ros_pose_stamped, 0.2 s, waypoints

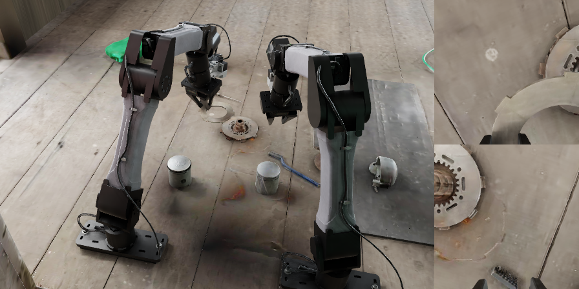R 419 -63 88, 28 8 -96, 31 -95 2, 34. L 469 154 70, 16 -7 -98, -36 -93 0, 21. Camera -506 -101 787, 74 16 -66, 22 -98 0
right_pose: {position: {x: 0.4185, y: -0.0626, z: 0.0884}, orientation: {x: -0.976, y: -0.159, z: -0.148, w: 0.015}}
right_gripper: {position: 0.0344}
left_pose: {position: {x: 0.4687, y: 0.1536, z: 0.0698}, orientation: {x: 0.979, y: -0.181, z: 0.086, w: 0.017}}
left_gripper: {position: 0.0211}

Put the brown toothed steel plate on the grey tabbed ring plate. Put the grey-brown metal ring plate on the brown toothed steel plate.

right_pose: {position: {x: 0.4030, y: -0.0836, z: 0.1152}, orientation: {x: -0.968, y: -0.155, z: -0.194, w: 0.025}}
right_gripper: {position: 0.0333}
left_pose: {position: {x: 0.4756, y: 0.1244, z: 0.0751}, orientation: {x: 0.989, y: -0.127, z: 0.079, w: 0.010}}
left_gripper: {position: 0.0103}
